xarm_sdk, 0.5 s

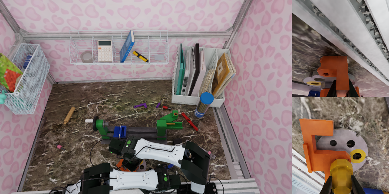R 133 -1 85, 0 0 -100, 78 -63 -1, 28. L 64 -40 40, 25 29 -92, -76 65 0, 14. Camera -88 -45 979, 57 -3 -82, -5 -100 0
right.set_servo_cartesian([132.7, -0.7, 84.7, -179.7, 0.0, 51.2])
right.set_gripper_position(255)
left.set_servo_cartesian([63.5, -39.9, 39.7, 179.8, 22.6, -130.9])
left.set_gripper_position(129)

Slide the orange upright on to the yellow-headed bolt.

right.set_servo_cartesian([134.4, -2.5, 89.8, -179.8, -0.1, -2.7])
right.set_gripper_position(0)
left.set_servo_cartesian([63.5, -39.9, 39.7, 179.7, 22.6, -131.0])
left.set_gripper_position(0)
